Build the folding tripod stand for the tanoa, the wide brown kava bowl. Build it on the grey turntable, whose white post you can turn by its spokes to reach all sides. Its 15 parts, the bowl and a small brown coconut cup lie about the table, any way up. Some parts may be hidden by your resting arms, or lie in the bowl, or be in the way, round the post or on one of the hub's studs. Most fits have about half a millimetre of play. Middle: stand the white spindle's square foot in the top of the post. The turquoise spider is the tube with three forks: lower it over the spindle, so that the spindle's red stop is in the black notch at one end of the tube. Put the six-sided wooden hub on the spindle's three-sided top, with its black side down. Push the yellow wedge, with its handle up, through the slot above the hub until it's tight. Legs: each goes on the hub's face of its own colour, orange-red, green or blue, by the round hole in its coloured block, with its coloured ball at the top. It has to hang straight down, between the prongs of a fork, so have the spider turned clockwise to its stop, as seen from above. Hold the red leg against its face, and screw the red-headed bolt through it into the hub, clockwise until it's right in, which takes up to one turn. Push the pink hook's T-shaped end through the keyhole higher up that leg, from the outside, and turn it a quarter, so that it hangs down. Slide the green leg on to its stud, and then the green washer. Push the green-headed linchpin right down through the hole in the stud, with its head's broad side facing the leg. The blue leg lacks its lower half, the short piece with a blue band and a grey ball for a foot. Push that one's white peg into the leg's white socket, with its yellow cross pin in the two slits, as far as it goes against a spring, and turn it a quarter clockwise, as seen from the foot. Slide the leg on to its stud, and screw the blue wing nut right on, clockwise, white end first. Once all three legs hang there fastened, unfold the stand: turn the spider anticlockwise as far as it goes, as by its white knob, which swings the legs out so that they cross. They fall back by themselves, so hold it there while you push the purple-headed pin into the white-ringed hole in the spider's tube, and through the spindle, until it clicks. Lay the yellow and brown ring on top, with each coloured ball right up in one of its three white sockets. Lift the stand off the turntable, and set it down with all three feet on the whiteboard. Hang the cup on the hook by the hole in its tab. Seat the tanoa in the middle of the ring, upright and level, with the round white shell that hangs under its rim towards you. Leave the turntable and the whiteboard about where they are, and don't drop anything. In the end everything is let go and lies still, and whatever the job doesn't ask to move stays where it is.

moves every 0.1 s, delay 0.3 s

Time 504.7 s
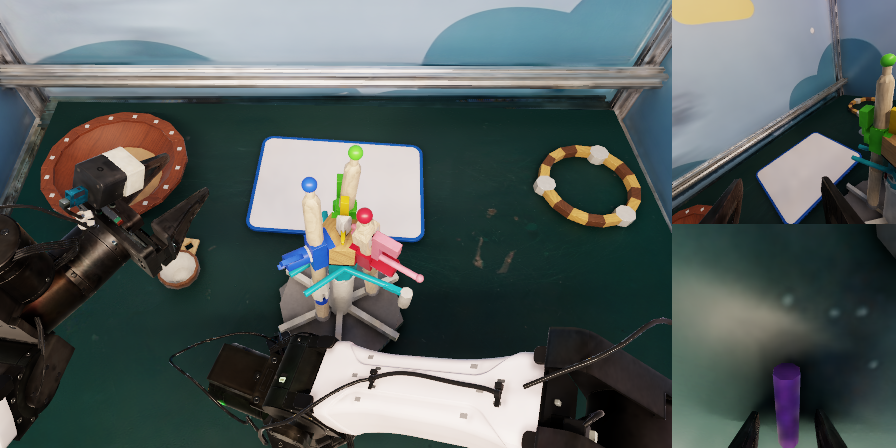C557 R496674279501600500591499542036 L460604334561498579577523440058

R500500500500500500463
R500500500500500500484
R501500500500500500488
R500500500500500500488
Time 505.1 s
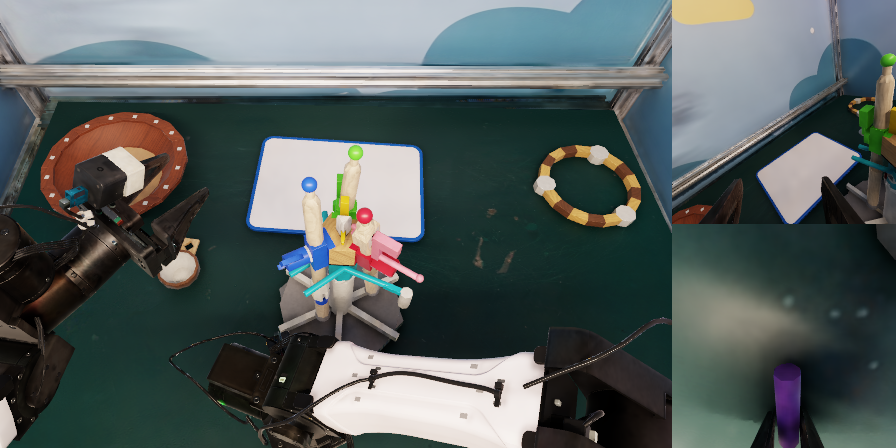C557 R496674279501600500591499542014 L460604334561498579577523440058

R500500500500500500488
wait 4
R502487500
R503474500500499499490
R502466493503495504490
R499459487507490511490
R504455488511485516490
R510457489514480517490
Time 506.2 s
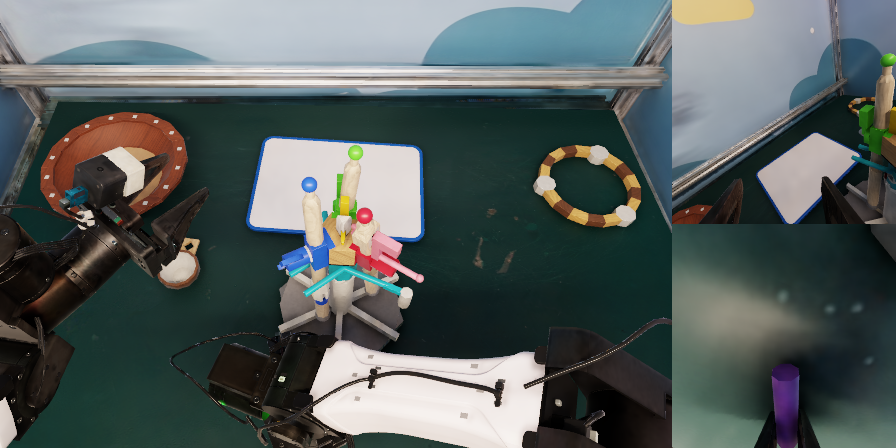C557 R497673279502600500591498542012 L460604334561498579577523440058

R512460497516480516490
R511462504517480516490
R509462508519480515490
R509462510520480515490
